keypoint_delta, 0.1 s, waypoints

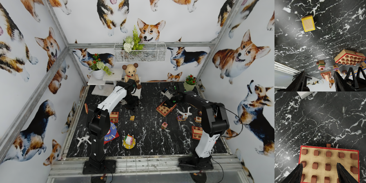R 232 791 564, -45 82 35, 67 6 74, 61. L -13 728 467, 36 93 -4, 41 -12 90, 50. Camera 884, 0 76 65, 100 0 0

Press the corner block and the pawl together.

R526475507507499523512496506 L503520500466513497478503501
